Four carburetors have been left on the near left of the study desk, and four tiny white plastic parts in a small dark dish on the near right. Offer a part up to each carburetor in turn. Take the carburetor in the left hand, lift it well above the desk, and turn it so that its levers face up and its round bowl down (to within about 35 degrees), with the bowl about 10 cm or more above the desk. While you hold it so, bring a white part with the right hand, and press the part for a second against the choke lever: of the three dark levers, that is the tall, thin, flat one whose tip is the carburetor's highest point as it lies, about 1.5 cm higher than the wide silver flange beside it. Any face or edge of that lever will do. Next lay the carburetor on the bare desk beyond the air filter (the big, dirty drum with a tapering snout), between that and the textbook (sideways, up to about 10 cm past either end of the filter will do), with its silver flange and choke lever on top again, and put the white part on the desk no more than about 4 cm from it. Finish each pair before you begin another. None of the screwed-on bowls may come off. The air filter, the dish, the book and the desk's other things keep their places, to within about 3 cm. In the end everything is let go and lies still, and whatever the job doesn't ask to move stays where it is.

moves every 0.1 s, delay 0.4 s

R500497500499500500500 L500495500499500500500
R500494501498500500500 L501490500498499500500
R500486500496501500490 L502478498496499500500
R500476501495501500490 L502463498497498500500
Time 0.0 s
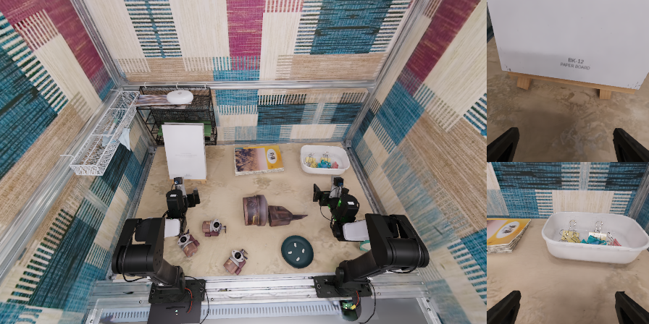C551 R591697380491522597600501509089 L429706378489548587599499513089

R500469496493501500486 L503451493497497500500
R501472490490502500491 L502451485494496500500
R499481480486502499486 L497460471488496501500
R497487473482501499491 L492467462485495502500
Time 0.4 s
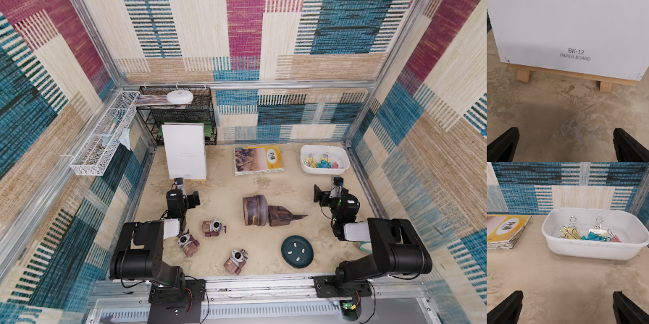C551 R591694380491525596600502509079 L430703377489552585599499513089

R490494465479496496486 L481478451480496506500
R484498460478492493491 L472487443476497509500
R471510452474482487486 L460498433469500511500
R461519447471474483490 L456505425465504512500
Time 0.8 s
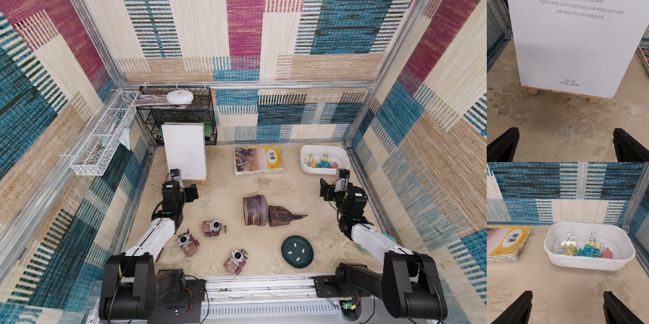C551 R591681377492529595600502508062 L430685372487554583599500515089

R451528441470462478487 L460513419463510509500
R444533436470452475492 L468517416462516505500
R442535434473444475490 L482517419467521497500
R443533433475439477494 L493512425472524492500
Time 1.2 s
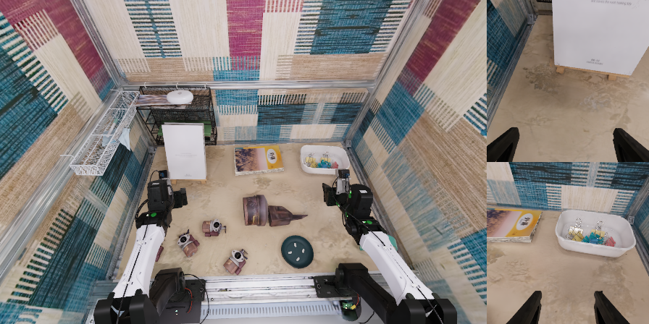C551 R584678366485547587598496520044 L417680356476570568597514520089

R448529432479436481492 L506509435482525486500
R451524430482434484494 L515505442490526483500
R456520426484432490492 L521512458499523484500
R460517423485431494494 L523518473505521487500
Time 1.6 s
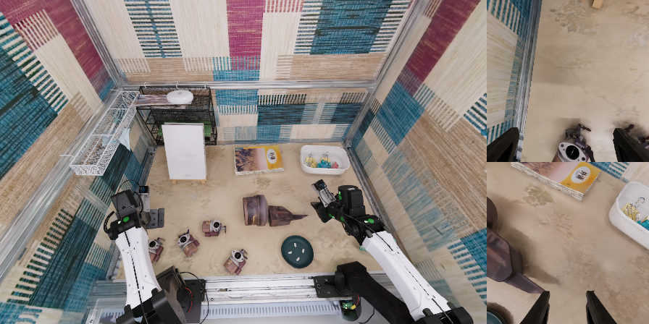C551 R565688349462574556574487566031 L402685331478588541598520509089

R470523432487440498494 L523525489507517491500
R477528441489450501500 L520530498506513493500
R488531460492468503500 L514522503505509497500
R495534472494481503500 L507514505505505499500
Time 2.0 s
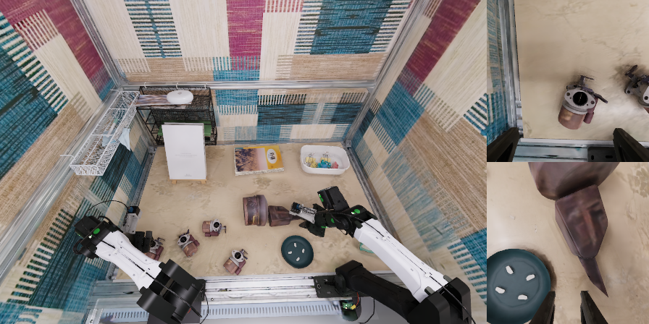C551 R550698329453587511516496599021 L401690315495594534600506495089

R497525484497490504500 L503504506505503500500
R496515491499494505500 L503499506505502500500
R495506494499495505500 L504497505504502499500
R495502493499496504500 L506497504504501498500
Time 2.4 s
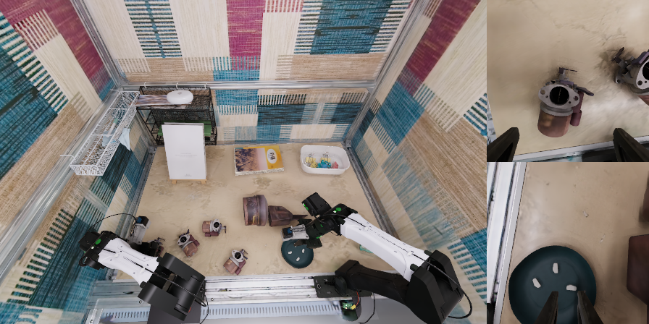C551 R546708315456588484478506597018 L406700313504593536599501486089

R496500492497497503500 L507497503503501498500
R498500491497497502500 L507497503503501498500
R499499490496497502500 L506498502502501498500
R499500489496497502500 L505498502
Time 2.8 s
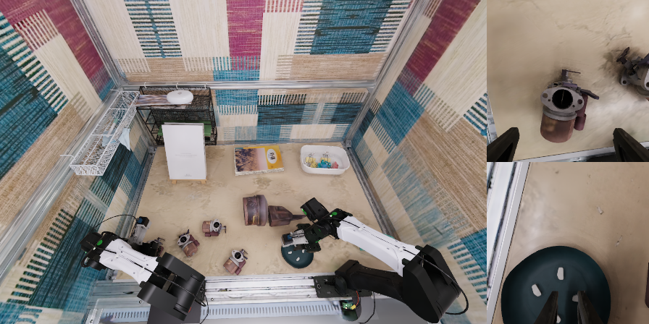C551 R545712315454588485475504597018 L405701313503593537599503485089

R499500490496498501500 L504499500
R500500492497499501500 L503500500
R500500495
R501500496
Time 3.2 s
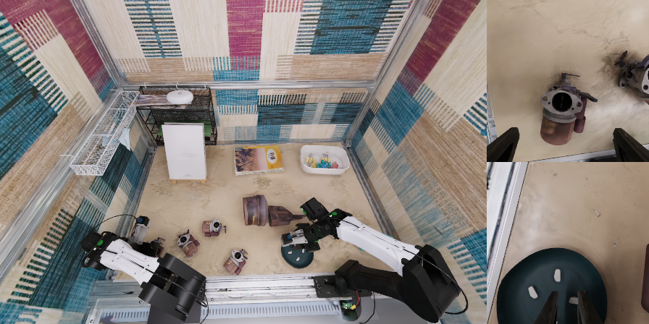C551 R545712314453587484474503596018 L406700314503592539599503485089

R501500498
hold
hold
hold
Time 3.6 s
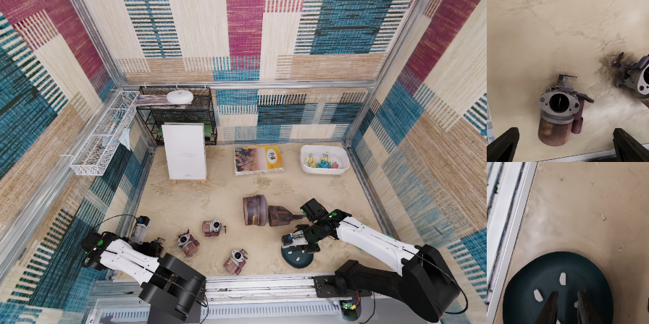C551 R545712313452586482473505596018 L407700314504592539599502485089

hold
hold
hold
R499505499500499500508 L497510498500506500500
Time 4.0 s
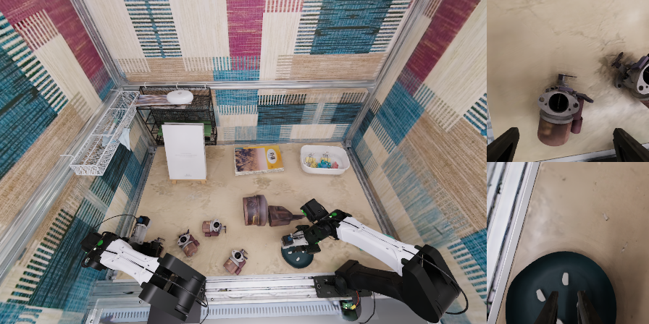C551 R545712312452586481473506596018 L407700314505592539599502485089

R499511497500498500508 L494521497500513500500
R498515498 L493534498500516500500
R497517500501498500500 L491541499501517502500
R496516503 L492540501503512504500
R496514505 L490534503504508506500
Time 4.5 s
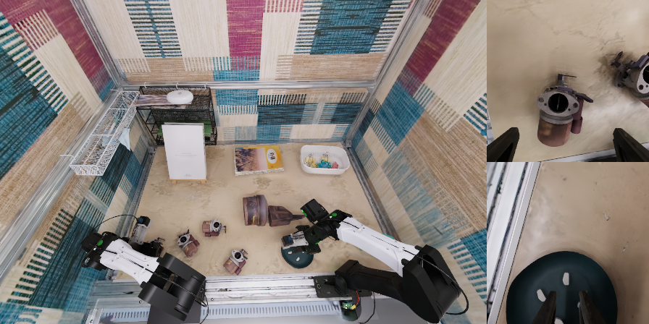C551 R545713311453586481472506596025 L407702314507592539598501481089

R496511506 L489525504504504506500
R496510506 L490519504503502505500
R497508506 L490511504503501504500
R498507505 L492507504502501503500
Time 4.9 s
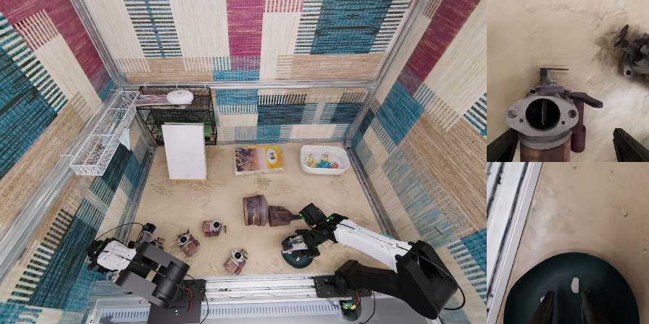C551 R545719310454586479471508595025 L408716313515592536595497469089

R498505505 L495504503
R499504505 L497503502
R500504504 L499502501
R500504503
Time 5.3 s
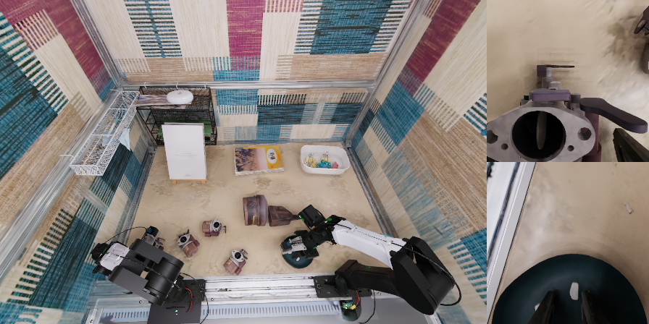C551 R545721310454586479470507595025 L406720313513592537594500467089

R501504503
R501504503
R502504503
R502504502
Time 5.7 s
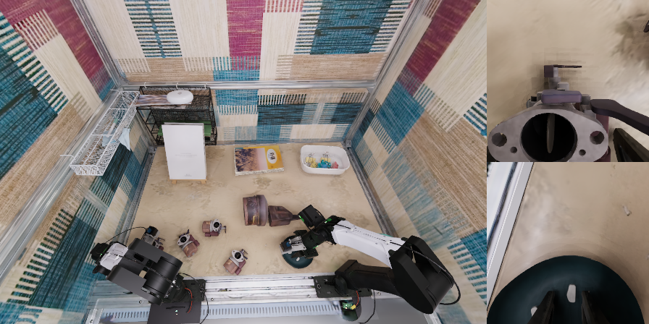C551 R544721310453586480470505595025 L405720314511592538594502467089

R503504502500500498475 L500501500501500500461
R503504501500500498475 L500500500500500500461
R504504502501501497491 L500500500500500500479
R504504502501501497495 L500500500500500500484
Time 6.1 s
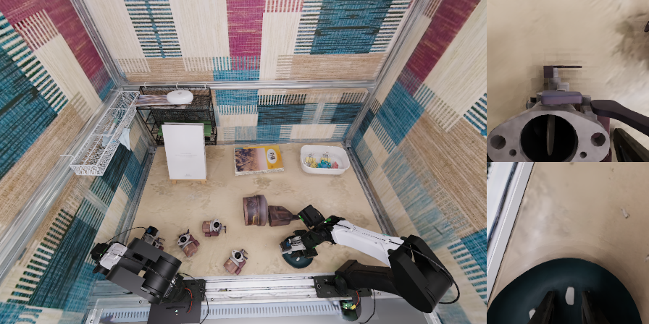C551 R544721311452585480469505595025 L405721314512592538594502467089

R504504502501501497495 L500500500500500500484
R504504502501501497495 L500500500500500500484
R504504502501501497495
R504504502501501497495
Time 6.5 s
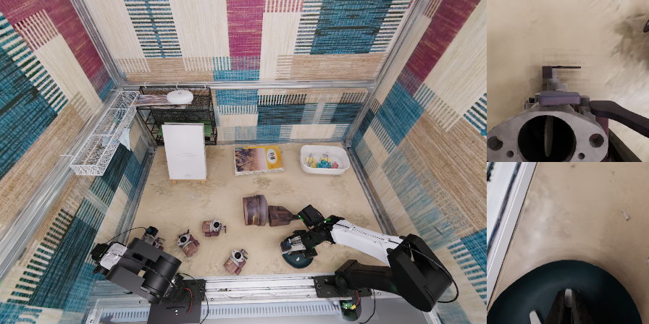C551 R543721310451585479469506595007 L405721314512592538594501467067

R504504502501501497495
R504504502501501497494
R504504502501501497495
R504504502501501497494
R504504502501501497494
R504504502501501497494
R503499504501502496494 L497489505502498500490
R501494506501504496494 L495478511505496500490
R497481511501507495494 L493456521510493500490
R493469515501509494494 L491435530515490500490
R488452515501512495494 L496416539520490500490
R487441513501515495494 L507408544523491497490
R491437506500518495494 L521418557524499498490
R495436501498519495494 L527430569525505501490
R499438497497521496494 L532452580524510505490
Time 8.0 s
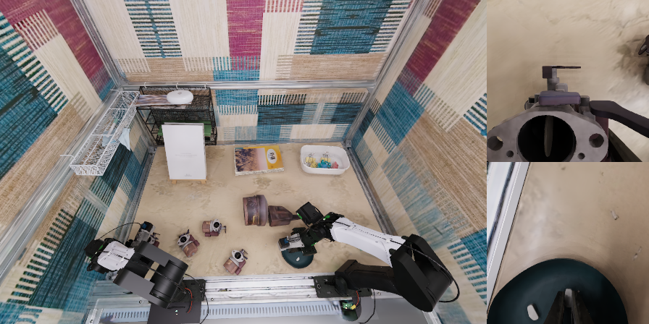C551 R541715314454587482473506596007 L401707319505588547596508474067

R501438496496521496494 L528463586526511509490
R501437496496522498494 L529469586529510511490
R500436497496523499494 L530474583530507511490
R497437499495523500494 L538473577532506508490
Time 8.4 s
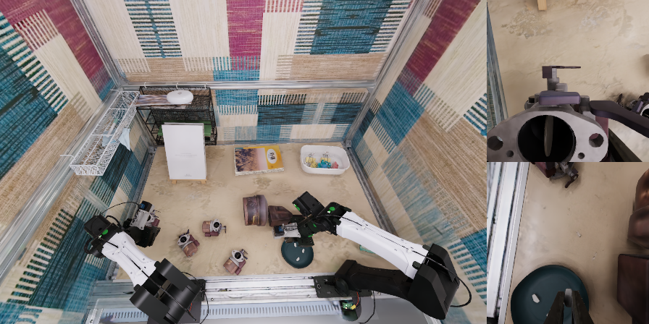C551 R537696317454588490486504599007 L411689336510579561593513467067

R494438502494524501494 L545467573536505507490
R486445509492524502494 L555458563539505502490
R480451514491524503494 L562451555542504498490
R472459521490523504494 L568442541543504492490
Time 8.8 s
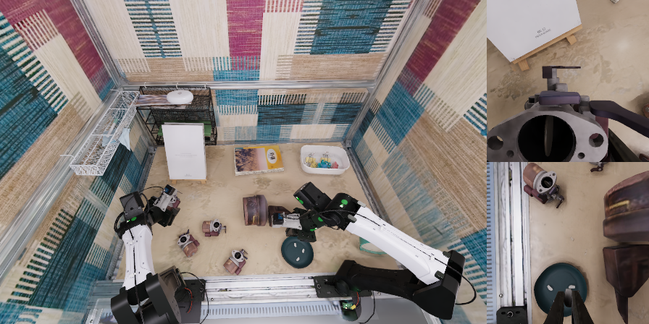C551 R534676317453588497504506600007 L428690356520568570585524452067

R466463525490522505494 L572436530544504487490
R461468529491520505494 L573427512544505479490
R458471529492519506494 L572420499543505473490
R456475529493516506494 L560416488540504469490
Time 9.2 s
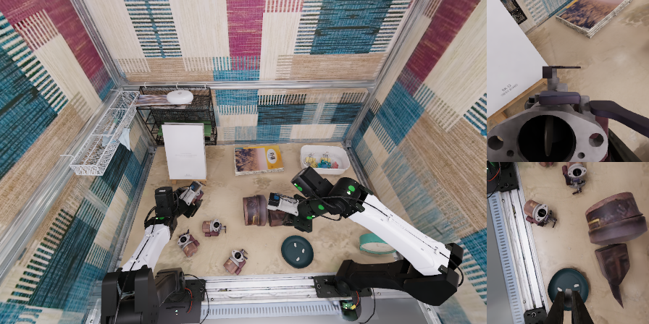C551 R527660323450587500524514596007 L452692367532553578577534446067

R455478529493514506494 L549413482537503467490
R460483524495511505494 L532416482532501467490
R466488517497507504494 L521420484527499468490
R476491509498504503494 L510428489523498472490
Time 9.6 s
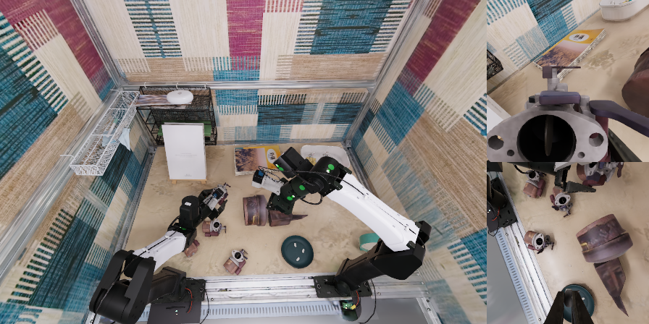C551 R514654334448585501539523589007 L479689362551531581572536441067

R480490506499503503494 L503435492520497476490
R486489504500503503494 L497444497517496480490
R488490502501502503494 L495450499514495483490
R492491500501502503494 L494455501513495486490
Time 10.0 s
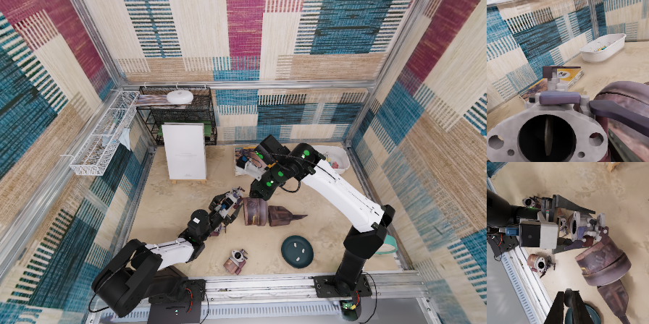C551 R502653342447585502546527585007 L490680354561509579574530440067

R495491500501502503494 L494458501512496487490
R496490501501502503494 L494458501512496487490
R496490501502501503494 L495458501512496487490
R496490501502501503494 L495460501512497488490
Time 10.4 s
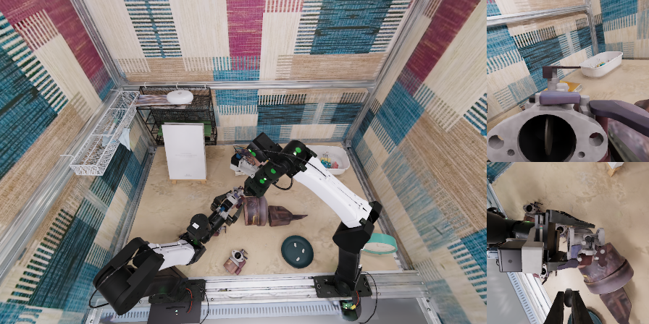C551 R499653344447585501546528584007 L491677353561502580576528441067

R496490501502501503494 L496464500511498490490
R497492500501501503494 L497469500510499492490
R497495500 L498476499508499494490
R498498500 L500483500506500496490
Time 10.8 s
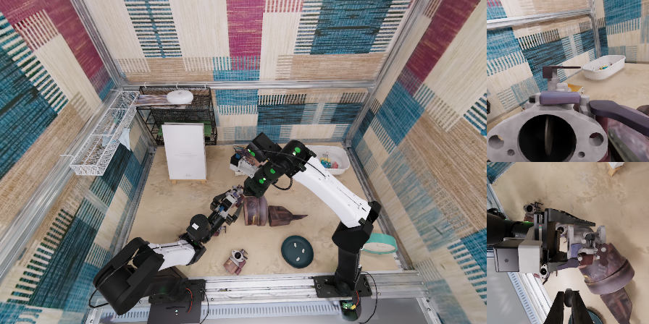C551 R499652344446584501546528584007 L490674353559498581579526444067

R498498500 L501490500503500498490
R499498500 L502495500
R499499501 L502499501
hold
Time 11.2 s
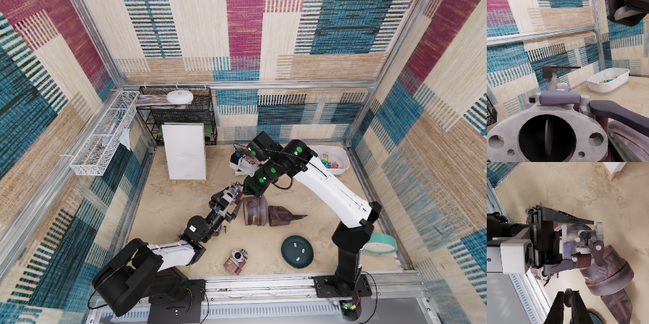C551 R498651344445584502547528584007 L489668353557488581581525447067

L501502500
L501503500
L501503500
L501503500
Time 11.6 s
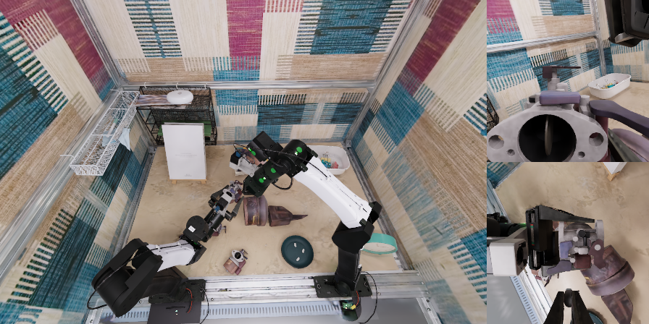C551 R498651344445583502547528584007 L489666353557486581581525447067

L501503500
L501503500
L500503500
L500502500
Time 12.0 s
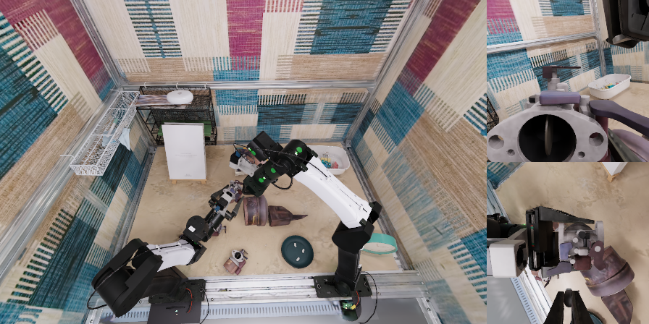C551 R498650344444583503547528584007 L489666353557486581581525447067

hold
hold
hold
hold
R496506499499499498494
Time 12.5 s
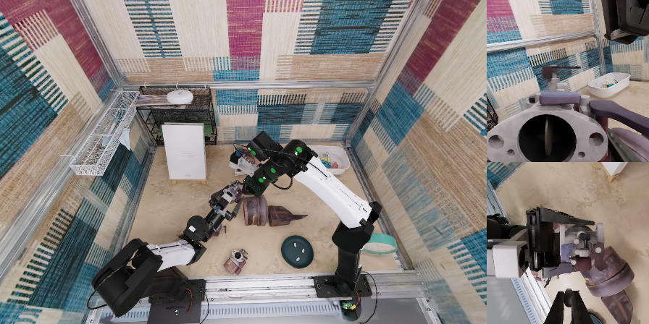C551 R498650344444583503547528584007 L489667353557487581581525447067

R491512498498499497494
R489518497497498496494
R489522495496498495494
R492520495497498495494
R494518496497498495494
R496516497497499496494
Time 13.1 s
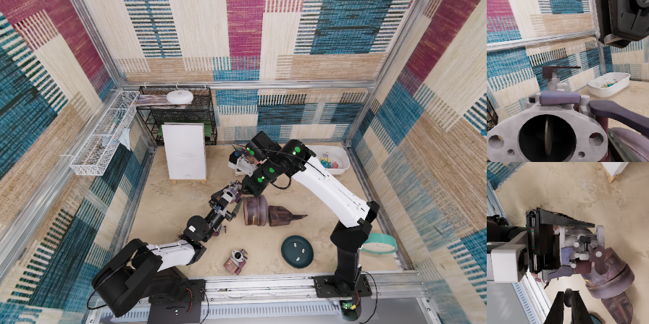C551 R496652344445584501546529584007 L489667353557487581581525447067

R497515497497499496494
R498511496498499497494
R499509496498499497494
R499508496499499497494
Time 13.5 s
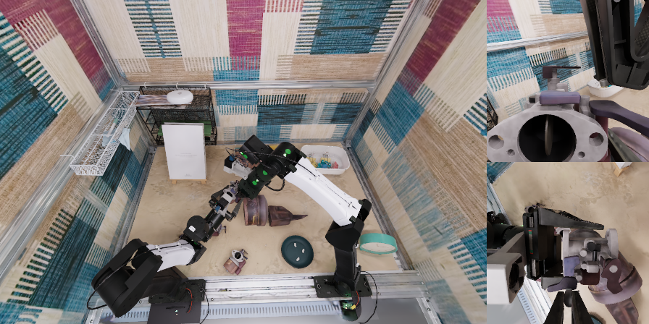C551 R494657344448585499546529584007 L489667353557487581581525447067

R500508496499499497494
R500507496
R500507496
R500507497
R500507497
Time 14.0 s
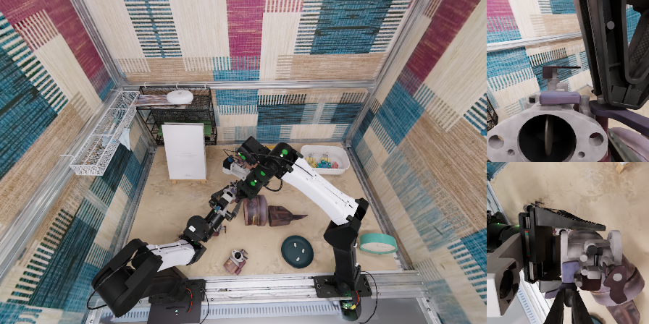C551 R493658344449586498546529584007 L489667353557487581581525447067

R501507497
R501506497
R500505497 L500498500
R500503497 L499495500
R500502497 L499495500
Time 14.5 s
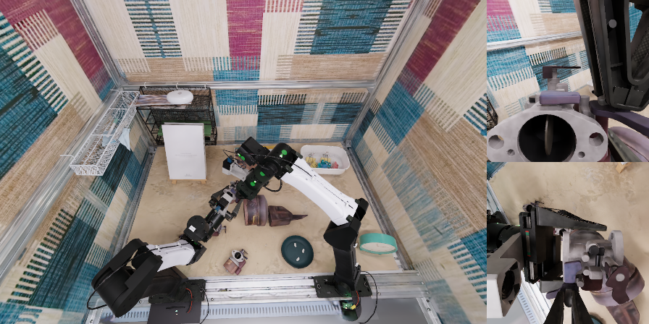C551 R493658344449586498546528584007 L490667353557488581581525447067

R500502497 L499495500
R500502497 L500495499
R500502497 L500496499
R500502497 L499496500
R508495495 L499496500
R517489492 L500496500
R529488507502495502494 L502498506499500500490
R541487522506489503494 L503500513497499502490
R546495545512484505494 L504505528492497505490
R546502567519481506494 L505511541486496508490
R537512575523479507495 L503528551476495513490
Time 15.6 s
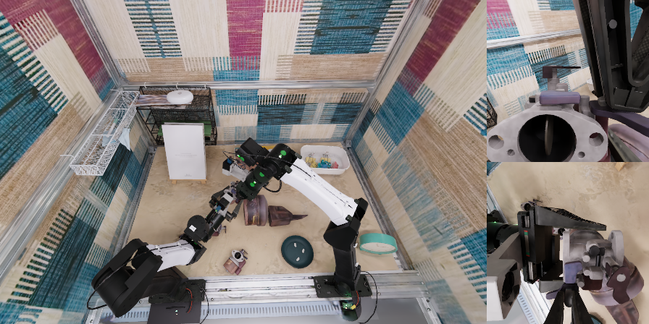C551 R494659343450587498545528585007 L490668353558489581580525446067

R526515576525478509494 L501550555466495518490
R516529575523481507494 L497563552459496520490
R512539573520484505494 L492568547455496520490
R509546568517489503494 L485569537453496518490
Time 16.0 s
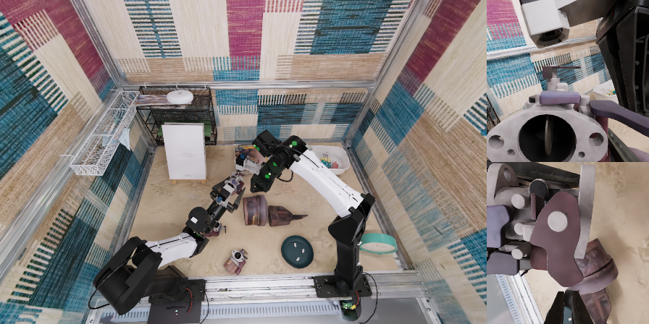C551 R509664358450587495534524591007 L491659363554487583583525451067

R508550563514492502494 L480563530453495516490
R508545556512495501494 L475562519452495515490
R508539551511497502494 L471563511451495514490
R510527543511499502494 L468567500449495513490
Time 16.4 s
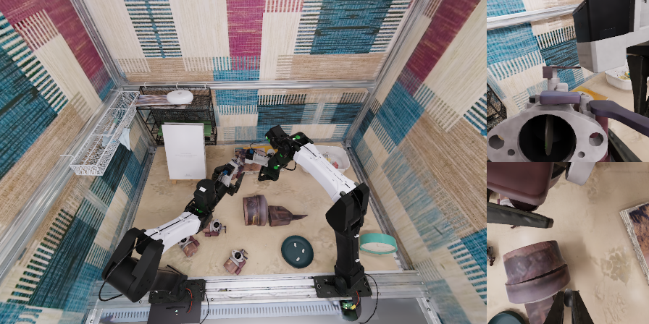C551 R514680376450586497519515597007 L489664382547516587584523450067

R511519538510500502494 L467569493447494513490
R510508531509500502494 L475585487445495515490
R510502528509500502494 L482599483443496517490
R509495524509501502494 L489608476449498517490
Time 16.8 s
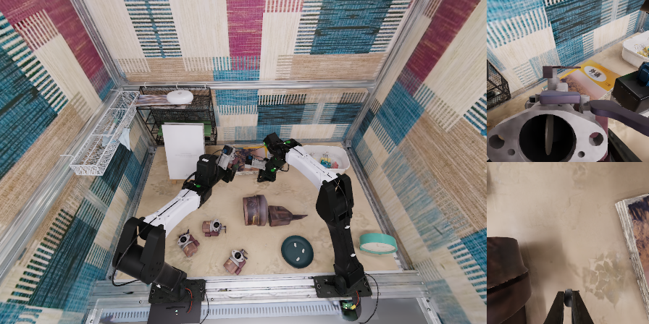C551 R514700387452588495515513598007 L482669395538546580586515451067

R509489522509501502494 L490607469455498517490
R509487520508502502494 L489589463466499513490
R510487518507502502494 L490567468476499509490
R510487518507502502494 L493544473483500506490
